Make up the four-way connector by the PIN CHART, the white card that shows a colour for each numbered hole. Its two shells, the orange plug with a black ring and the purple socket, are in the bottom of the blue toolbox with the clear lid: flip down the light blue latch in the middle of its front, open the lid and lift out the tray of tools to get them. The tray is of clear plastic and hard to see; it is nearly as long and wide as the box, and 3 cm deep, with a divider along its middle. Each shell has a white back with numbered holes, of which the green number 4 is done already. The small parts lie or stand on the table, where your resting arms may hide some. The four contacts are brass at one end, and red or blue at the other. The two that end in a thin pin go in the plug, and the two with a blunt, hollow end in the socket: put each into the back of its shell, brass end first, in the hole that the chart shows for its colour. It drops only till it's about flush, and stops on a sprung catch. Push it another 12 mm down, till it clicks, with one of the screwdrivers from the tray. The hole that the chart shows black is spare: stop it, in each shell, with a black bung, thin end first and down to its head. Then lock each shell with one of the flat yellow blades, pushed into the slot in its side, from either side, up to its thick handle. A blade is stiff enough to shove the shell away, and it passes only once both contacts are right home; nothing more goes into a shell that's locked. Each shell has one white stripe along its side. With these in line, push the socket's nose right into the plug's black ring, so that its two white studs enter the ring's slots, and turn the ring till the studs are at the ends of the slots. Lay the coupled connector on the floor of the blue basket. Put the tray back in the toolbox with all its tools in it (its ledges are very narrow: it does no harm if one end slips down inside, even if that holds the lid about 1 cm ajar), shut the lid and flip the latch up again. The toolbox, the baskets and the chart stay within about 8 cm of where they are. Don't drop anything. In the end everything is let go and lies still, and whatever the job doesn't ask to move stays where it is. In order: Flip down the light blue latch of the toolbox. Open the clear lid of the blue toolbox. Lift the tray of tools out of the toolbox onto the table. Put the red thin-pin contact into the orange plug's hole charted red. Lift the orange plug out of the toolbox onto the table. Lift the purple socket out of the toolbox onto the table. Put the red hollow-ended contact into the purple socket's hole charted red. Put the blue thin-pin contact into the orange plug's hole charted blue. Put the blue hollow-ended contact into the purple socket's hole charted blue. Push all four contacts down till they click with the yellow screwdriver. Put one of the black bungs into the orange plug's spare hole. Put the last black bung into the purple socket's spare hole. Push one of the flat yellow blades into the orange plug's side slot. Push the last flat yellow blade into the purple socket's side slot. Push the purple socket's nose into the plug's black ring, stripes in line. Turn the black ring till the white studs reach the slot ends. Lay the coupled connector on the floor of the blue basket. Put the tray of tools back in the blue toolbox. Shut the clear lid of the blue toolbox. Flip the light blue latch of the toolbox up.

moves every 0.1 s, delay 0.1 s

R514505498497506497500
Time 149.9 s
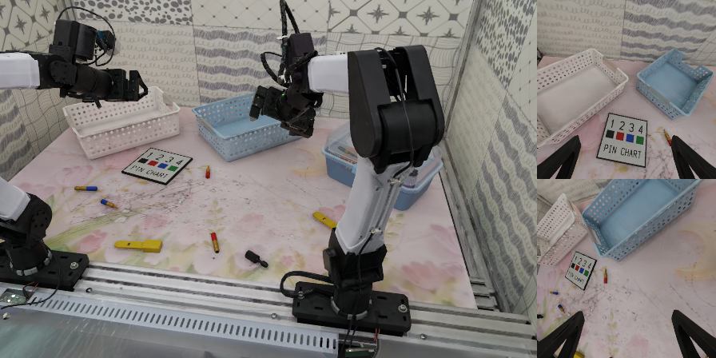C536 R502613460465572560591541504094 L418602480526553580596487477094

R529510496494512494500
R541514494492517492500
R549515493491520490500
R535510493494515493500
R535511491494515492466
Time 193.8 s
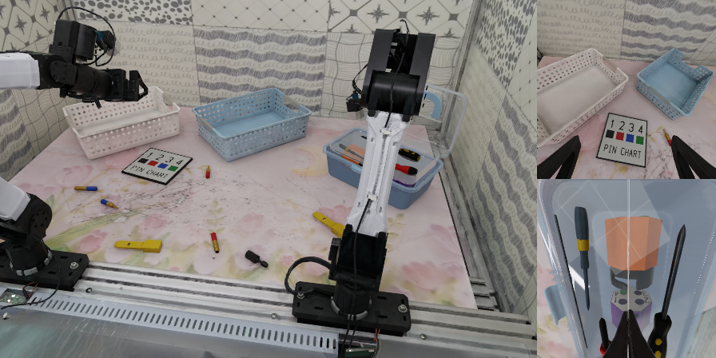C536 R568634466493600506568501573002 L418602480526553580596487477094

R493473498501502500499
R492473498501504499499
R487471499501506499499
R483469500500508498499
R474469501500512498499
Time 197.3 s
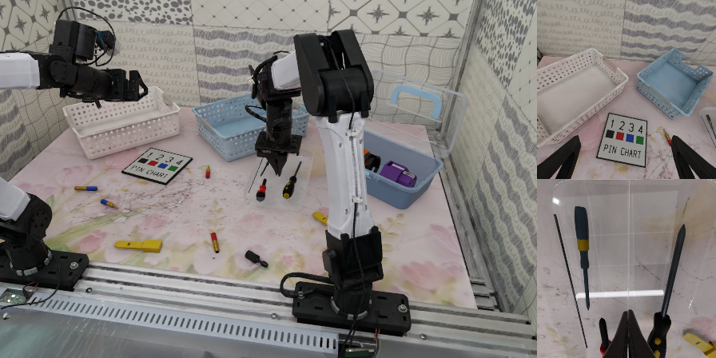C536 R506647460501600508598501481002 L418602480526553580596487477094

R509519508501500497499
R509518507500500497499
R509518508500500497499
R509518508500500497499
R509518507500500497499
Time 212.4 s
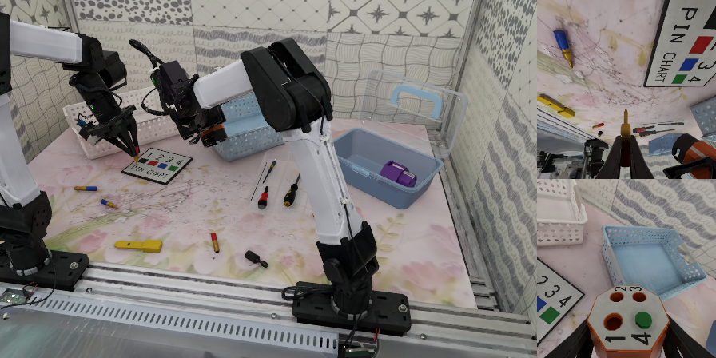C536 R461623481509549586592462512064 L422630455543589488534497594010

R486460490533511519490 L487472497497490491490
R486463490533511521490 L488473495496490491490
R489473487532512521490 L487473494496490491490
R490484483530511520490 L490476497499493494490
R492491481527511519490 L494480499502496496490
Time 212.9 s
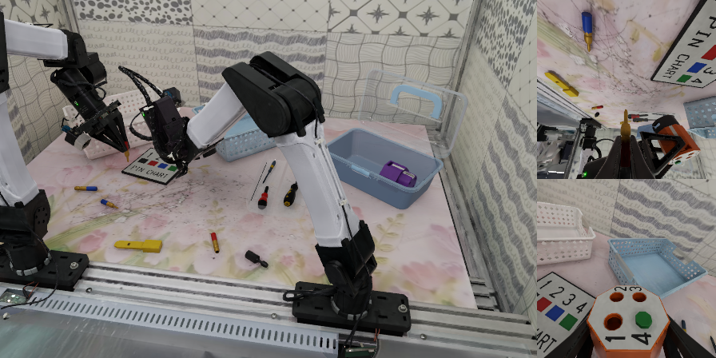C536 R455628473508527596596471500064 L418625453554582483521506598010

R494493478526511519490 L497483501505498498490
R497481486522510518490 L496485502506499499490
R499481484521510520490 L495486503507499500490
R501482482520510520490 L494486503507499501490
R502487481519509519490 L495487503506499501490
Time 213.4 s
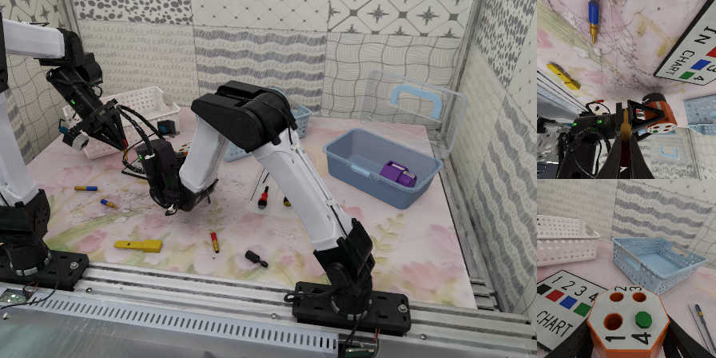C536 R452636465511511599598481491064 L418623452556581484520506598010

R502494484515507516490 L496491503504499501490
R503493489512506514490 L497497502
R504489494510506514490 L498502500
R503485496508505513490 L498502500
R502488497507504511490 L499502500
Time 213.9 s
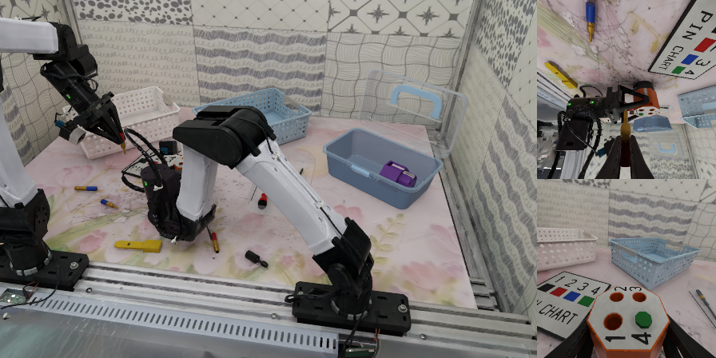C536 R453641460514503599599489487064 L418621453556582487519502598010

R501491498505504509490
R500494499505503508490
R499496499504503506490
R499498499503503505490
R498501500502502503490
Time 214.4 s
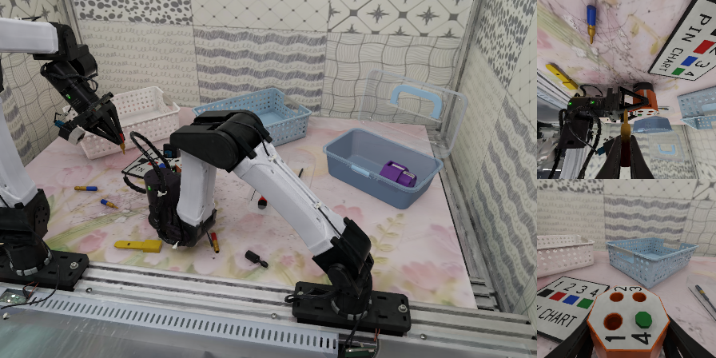C536 R453642460516501599599495484064 L417621453556582487519502598010

R497502500502501502490
R497502500
R497501500
R496501500
R496501500
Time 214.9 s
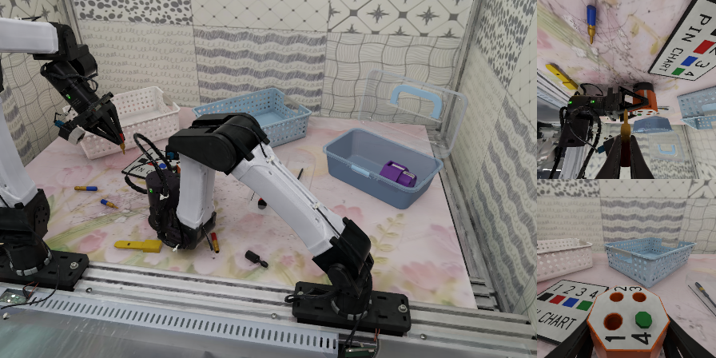C536 R454642459517500599599499483064 L417621453556582487519502598010

R496501500
R497501500
R498501499
R498501499
R499501499
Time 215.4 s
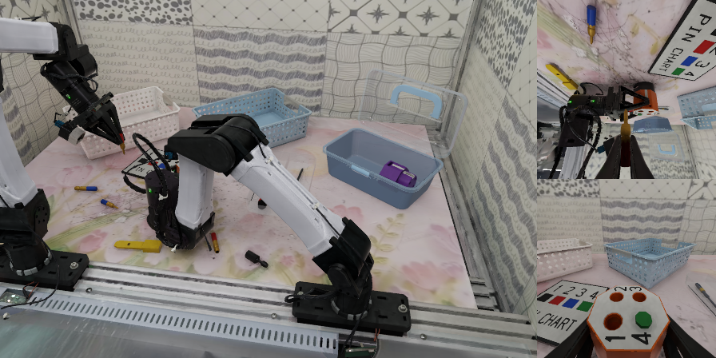C536 R453642460517499598598498483064 L417621453556582487519502598010

R499501499
R499501499
R499501499
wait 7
R499501500500500500521
R500501500500500500521
R500500500500500500515
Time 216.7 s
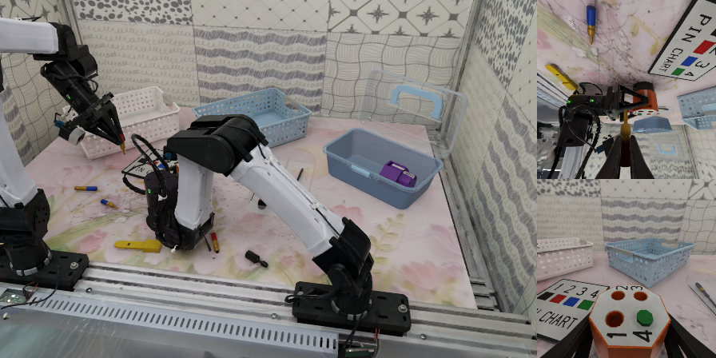C536 R453643459517500599599496483076 L417621453556582487519502598010

R502493503501501503500
R503490504502502504500
R503490504502502504500
R503490504502502504500
R502490503502501504500
R501484500502501504500
R500478497502501503500
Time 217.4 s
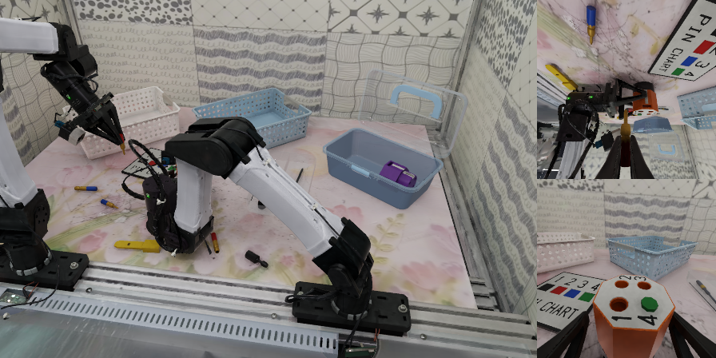C536 R452645459516500599599494484084 L417621453556582487519502598010

R499473493501501503500
R500472489
R500475488
R499479488
R499478499497502494500
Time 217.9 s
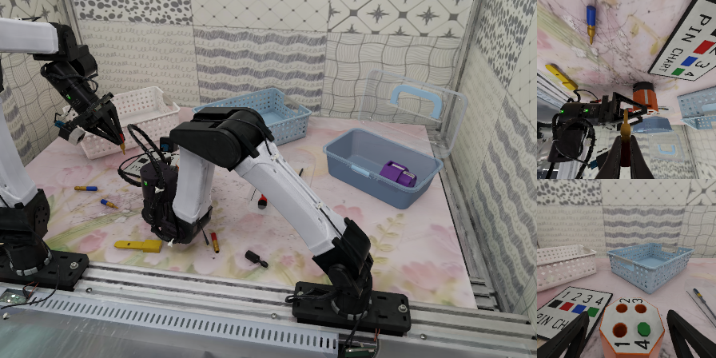C536 R451634457516499599599500484084 L417621453556582487519502598010

R500475510496503490500
R504475524494503487500
R506476534492503485500
R509481536491502485500
R513487535488499484500
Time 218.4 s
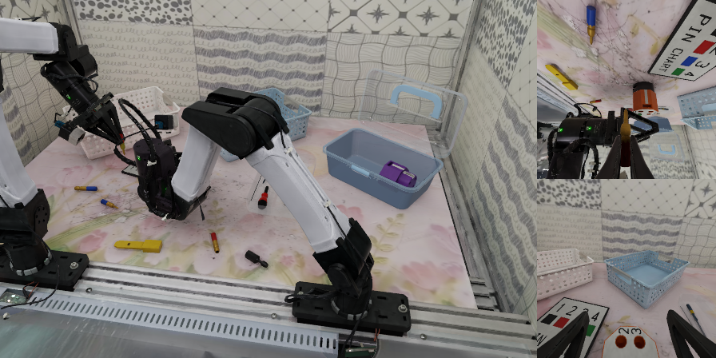C536 R454624466521502598597489479084 L417621453556582487519502598010

R516491531486496484500
R518493529485495485500
R524495528484495487500
R528499525482494488500
R525503519483495490500
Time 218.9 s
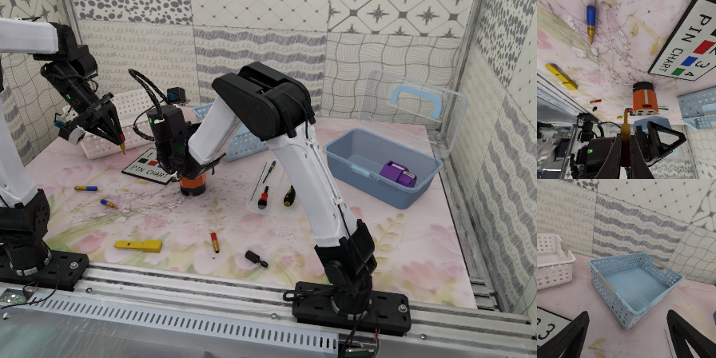C536 R463620479520514597594469485084 L417621453556582487519502598010

R528505515481494491500
R530507513480494491500
R526506510482494493500
R528504509483495494500 L514498505500503500490
R527504507483494494500 L527496510500505500490
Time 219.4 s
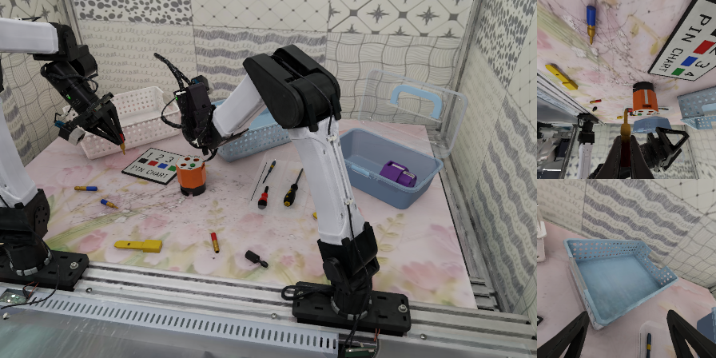C536 R477622485519532593591458496084 L418621453556582487519502598010

R528504506482494494500 L538494515500506500490
R532502506482494494500 L543494519500504500490
R534502505482494494500 L543495520500503500490
R533503502482493494500 L541497519500502500490
R535503499481493495500 L539499517
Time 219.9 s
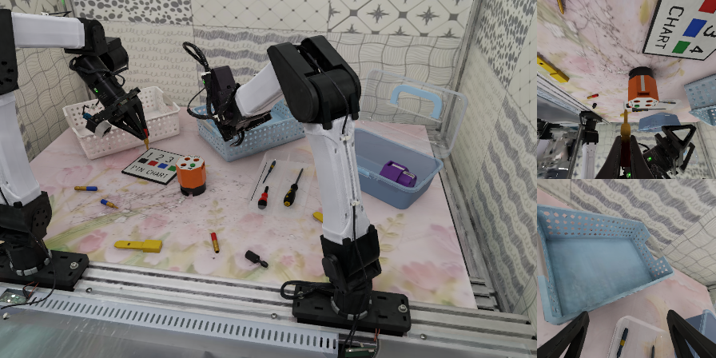C536 R490624489519549585588453508084 L432619456554582482529502596010

R537503497480492495500 L537501516500500500490
R535501496482493496500 L534502514500500500490
R536501494482493497500 L528504514
R536501492481492497500 L523507512501500500490
R537501491481492497500 L519508511
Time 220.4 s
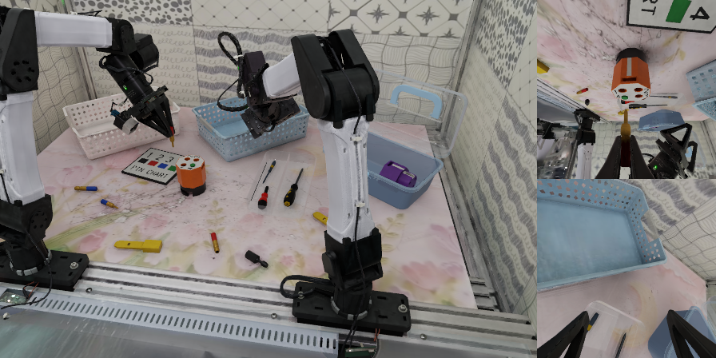C536 R508626490518567572585452523084 L446621460553582479533503594010

R539500489481492498500 L515509510
R539500487481492498500 L511509510
R538500485481491499500 L507509509
R525499487486492499500 L505508507
R524500485486492500500 L504510505
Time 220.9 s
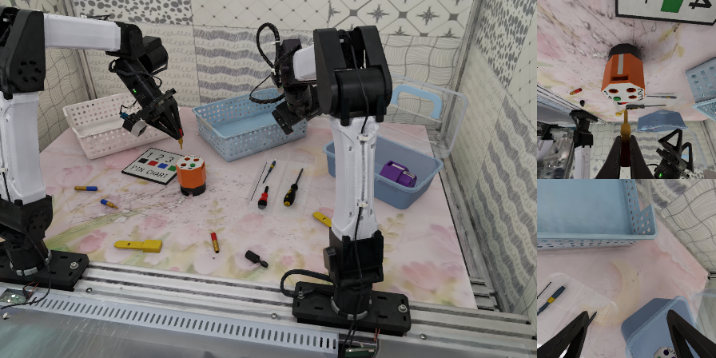C536 R525627489517579559583456535084 L449622461554582480533501594010

R527501483484492500500 L503513503
R534500483483491501500 L502516502
R527500487486493500500 L502514502
R527508483484493501500 L502511503
R526514480481491501500 L502508503
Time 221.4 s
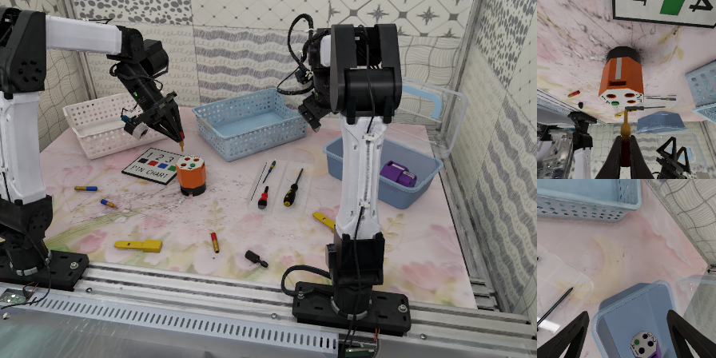C536 R539624486515586549581461544084 L449625462554582481532501595010

R531517479479490502500 L502507503
R526517481482493502500 L502508502
R524519477482492502500 L502508502
R523521474481491503500 L501506502
R528521473479490504500 L501504501
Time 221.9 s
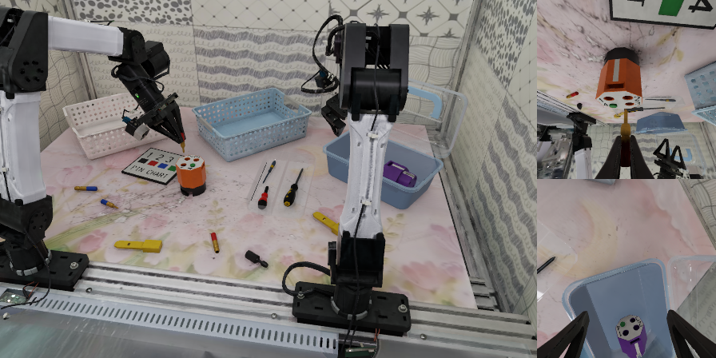C536 R552625481512593536579470554084 L450626462554582480532501595010

R522518478483492503500
R521519474483492504500
R519519469482491505500
R522520468482490506500
R518518473484492505500
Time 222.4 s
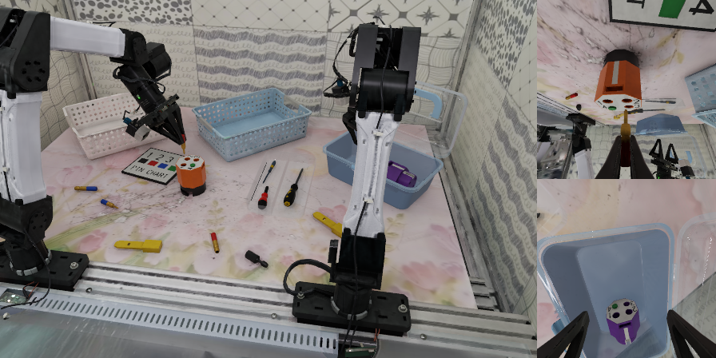C536 R565629474508598520575481564084 L450627462553582481532502595010

R514517473485492505500
R509515475487492505500
R508514476487493505500
R509514477488494505500
R506513481489495505500
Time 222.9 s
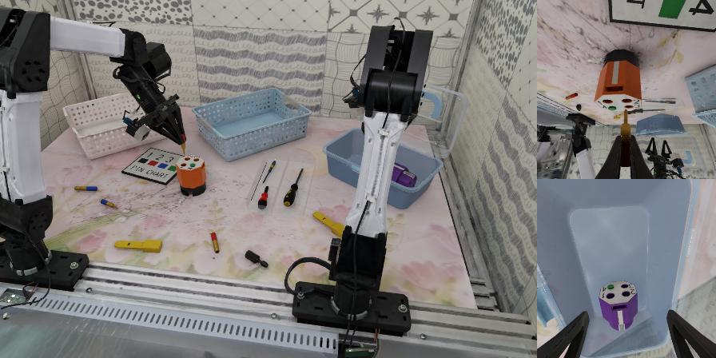C536 R572632468506599512572487569084 L450627462553582481532502595010

R502512483490496505500
R500511484491496505500
R500511484491497505500
R501511484491497505500
R501511484491497505500
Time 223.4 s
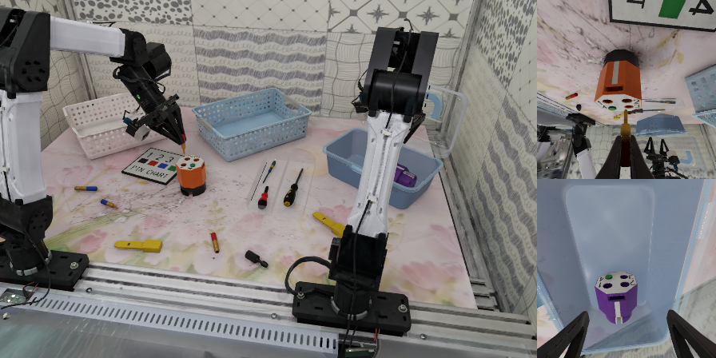C536 R576633466505600508570491571084 L450627462553582481532502595010

R501511485491497505500
R498510486491497505500
R496509488492498505500
R494509489493498505500
R494509490493499505500
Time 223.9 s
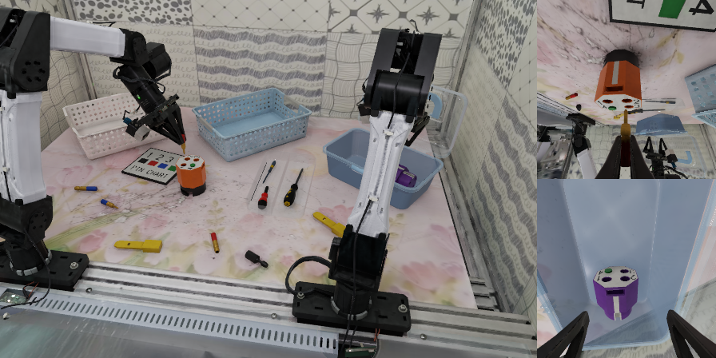C536 R578634464504600505568493573084 L450627462553582481532502595010

R494509490493499504500
R494509490493499504500
R494507491494499504500
R496504493496500503500
R497501496
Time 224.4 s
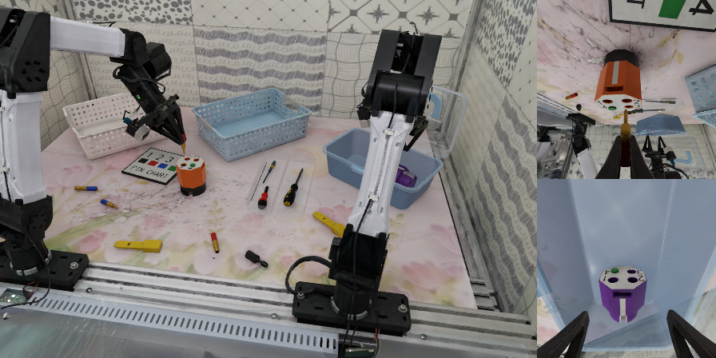C536 R577636462501600500568500574084 L450627462553582481532502595010

hold
hold
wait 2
R500508501 L502502500
R500516501501502500500 L504505500
R499524501501502500495 L504507500
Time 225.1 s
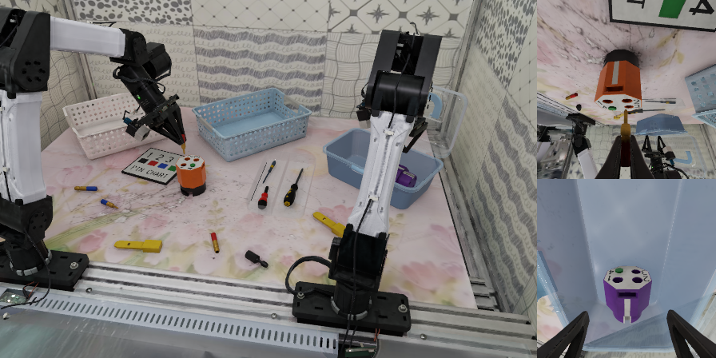C536 R577637461500600499568500573084 L450627462553582480532502595010

R499527500500502500495 L503508501
R500523502 L502507501
R501521504 L501505501
R501519502 L501503501
R500518502 L500503500
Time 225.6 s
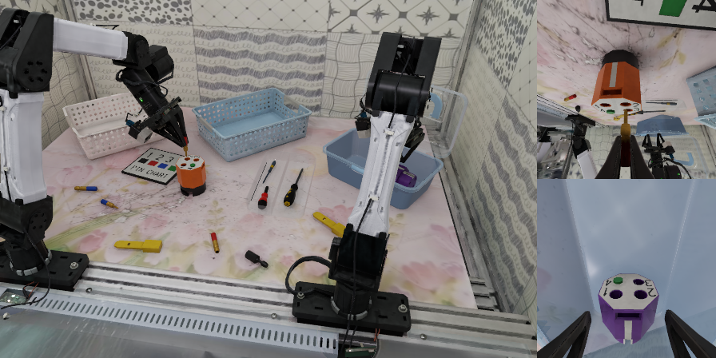C536 R577644461500600499568501573079 L451628462553582480533502595010

R500516501 L500503500
R500515500 L500502500
R499515500
R499516499
R499514499
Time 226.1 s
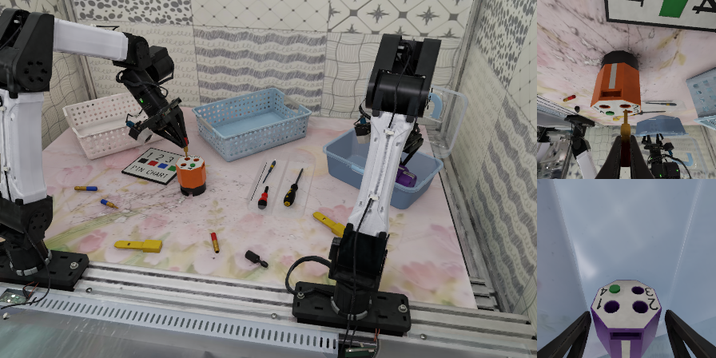C536 R577647462500600500568500573079 L451629463553582481532502595010

R499511499500501500494
R499509499500501500494
R499507499
R498507498
R498506498
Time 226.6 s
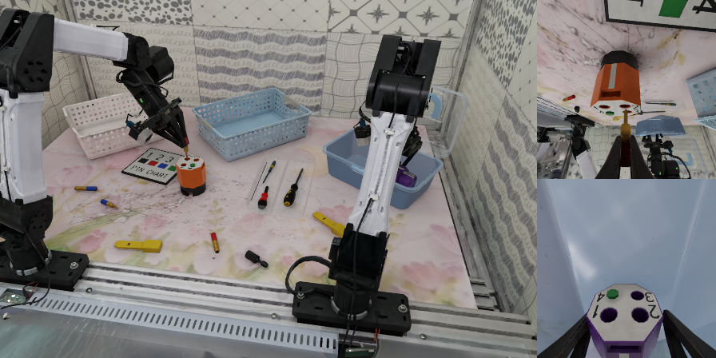C536 R577649462500600500568500573074 L451629463553582481532502595010

R499505498
R499503500500501500476
R499502500500501500476
R500501500500500500487
R500502500500500500487
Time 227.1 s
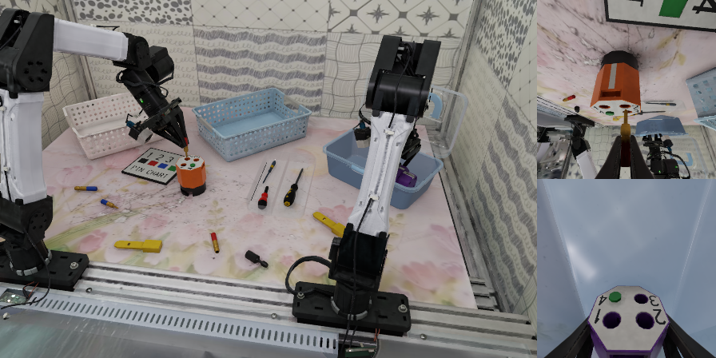C536 R577650461500600500569500572064 L451629463553582481532502595010

R499502500500500500487
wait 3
R499501499
R499501499
R499502499
hold
hold
R499501499
R499501499
R499493498 L500504499499500500490
R499484499 L500508499
R500470500 L500513500
R500457500 L501515501
R500445502 L502514503
R498439502 L502514503
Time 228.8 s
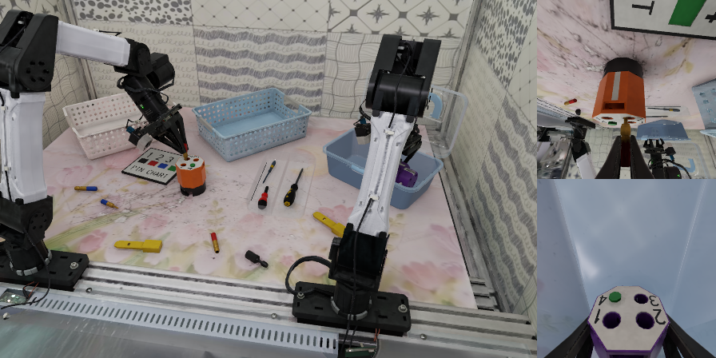C536 R577646461500600499569501572064 L450633461553582479532504595010

R496449498 L502509504
R487450498503499501490 L501506503
R477450499506498503490 L501502502
R471445504510496504490 L501500502
R465439508514496504490 L501500502
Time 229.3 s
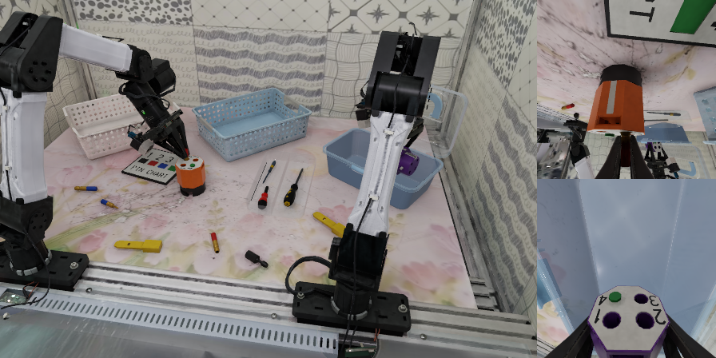C536 R573635462496600498569504572064 L451636462553582479532503595010

R462438510517496505490 L501499502
R460441509517496506490
R469451507514497504490
R467456504513497505490
R463459503514497506490
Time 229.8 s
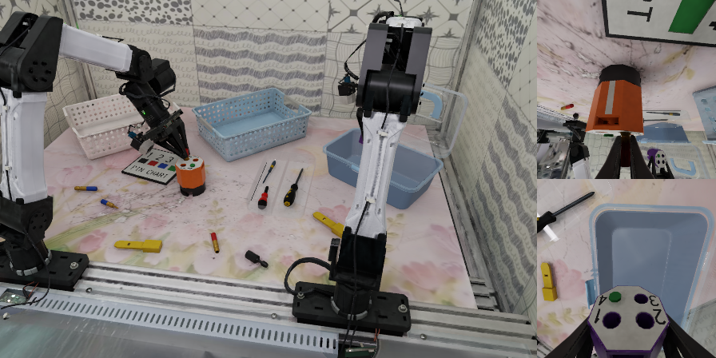C536 R560622465489599511565499576064 L451636462553582480532503595010

R456458503515496508490
R463461503514496507490
R462465502514496508490
R460472500514497508490
R453474498514496510490
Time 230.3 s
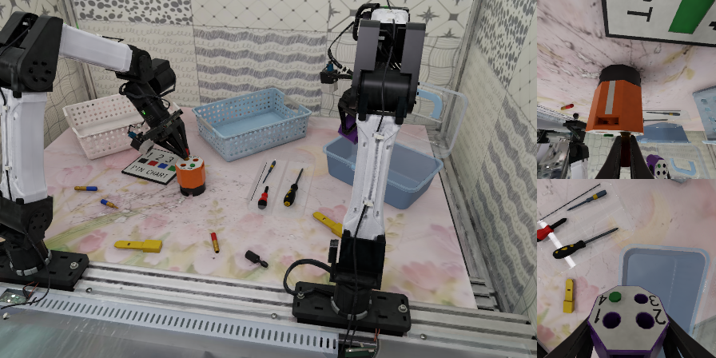C536 R548617465481597517563499578064 L451636462553582480532503595010

R461472502514496508490
R461473503515497509490
R461477501515497510490
R454481497515496511490
R461477500514496510490
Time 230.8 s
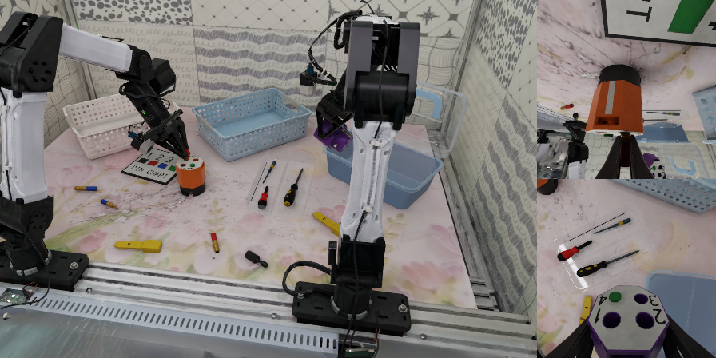C536 R533618461470593521560501580064 L451636462553582480532503595010

R462476502515496511490
R461478502516496511490
R455482497516495513490
R461478499514496511490
R461476502515496512490
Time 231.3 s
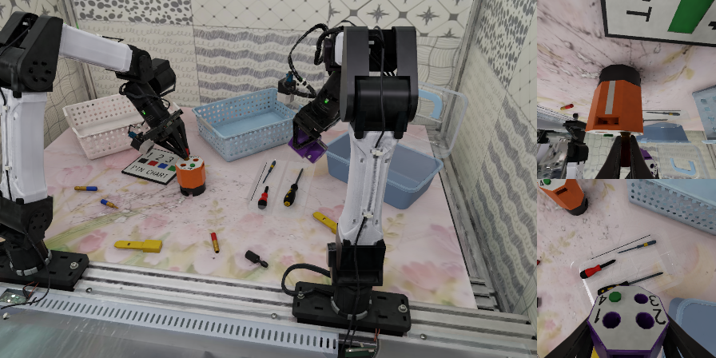C536 R517622455458588523554504584064 L451636462553582480532503595010

R460477503516496513490
R454481497516495515490
R462478499514495513490
R462475501515495514490
R460474502516495515490
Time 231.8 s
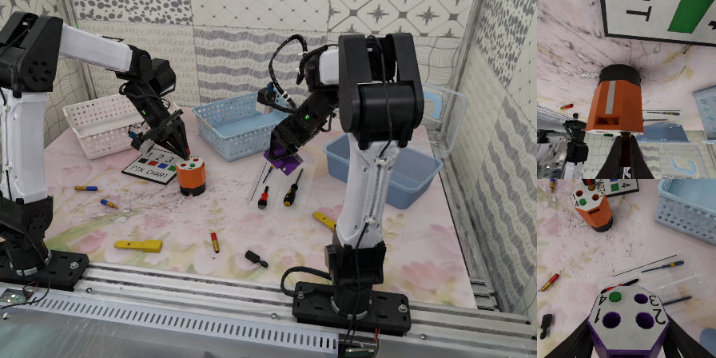C536 R505625451449582524551506586064 L451636462553582480532503595010

R453478496516493517490
R460475499515494515490
R460473501515494516490
R458472502516494517490
R452474497516492519490
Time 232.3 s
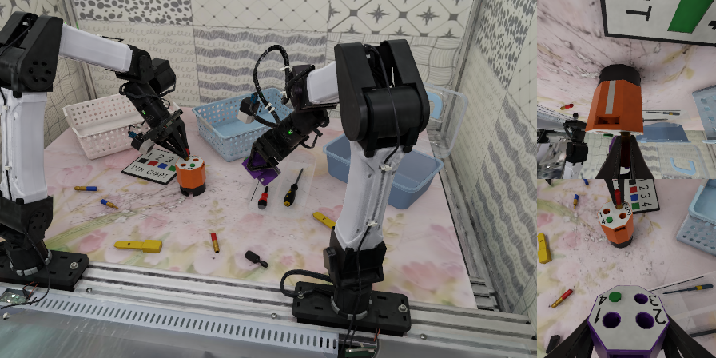C536 R491629445437574524544509589064 L451636462553582480532503595010

R460472500515493517490
R459471502515493518490
R456469503516492520490
R449473498515490521490
R458472500514491519490
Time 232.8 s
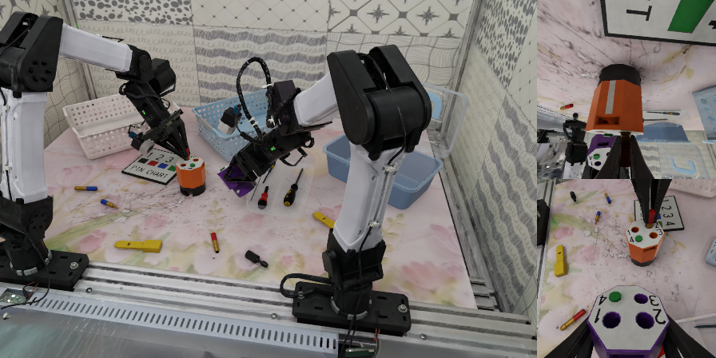C536 R477632438426564521535511593064 L451636462553582480532503595010

R457474502513491519490
R455475501513491520490
R448477497513488522490
R460475499512490519490
R459472501512490520490
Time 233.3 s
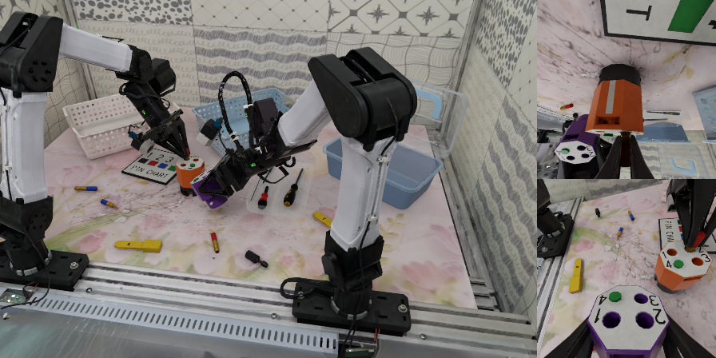C536 R465636434417553514525514596064 L451636462553582480532503595010

R456469501513490522490
R451472496513488523490
R449475493512486524490
R448473494513486526490
R452468498514487526490
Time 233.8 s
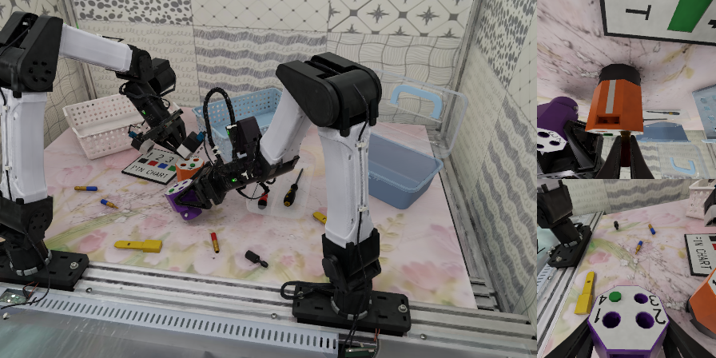C536 R450641429408539503510517598064 L451636462553582480532503595010

R450465500515486528490
R447460503516485530490
R455462503515487527490
R461466501514488526490
R466471501513488525490
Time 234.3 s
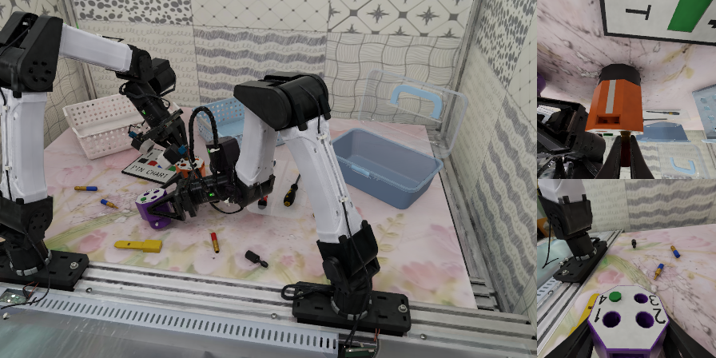C536 R435643427402519490493514599064 L451636462553582480532503595010

R473471502512490522490
R479477502511493517490
R486483500509496513490
R486486501509497511490
R488487501508498510490
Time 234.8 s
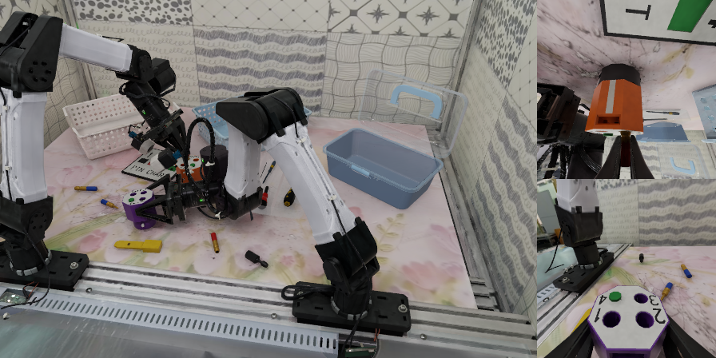C536 R429643427402506483484509598064 L451636462553582480532503595010

R491490502507499507490
R492492502506500506490
R493495502505500505490
R493496503504500504490
R493499503503500503490
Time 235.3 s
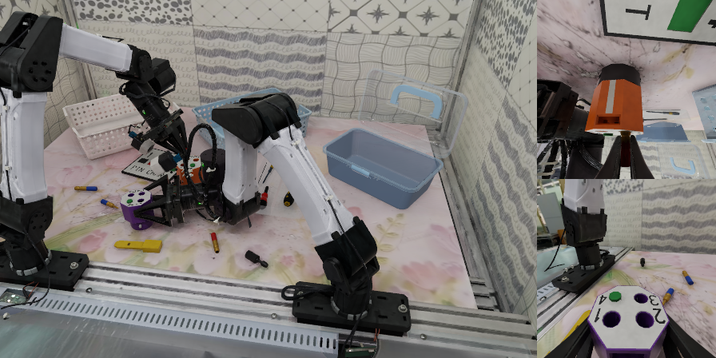C536 R428644427402502481481503598064 L451636462553582480532503595010

R493501503502501502490
R493503503
R494503503
R494503503
R494502503
